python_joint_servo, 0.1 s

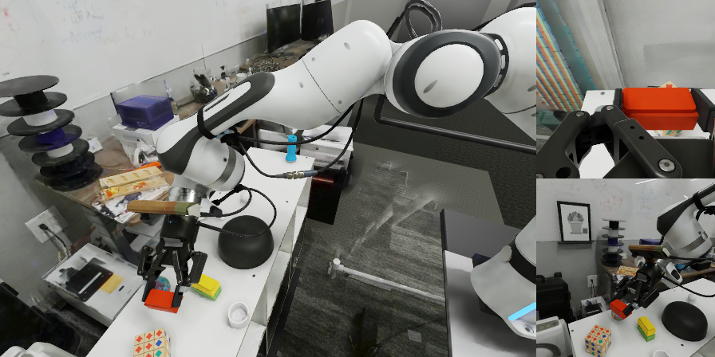R joints -1 60 18 -75 50 113 65, 639 356 141, -26 85 -46, 96 20 -17, 64. Camera 356 477 633, 33 -70 -63, -90 -43 0
arm.servo_j([-0.010, 1.042, 0.319, -1.313, 0.879, 1.973, 1.129])
arm.gripper.move(0.064)

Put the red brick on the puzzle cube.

arm.servo_j([0.006, 1.170, 0.352, -1.197, 0.893, 1.976, 1.052])
arm.gripper.move(0.048)
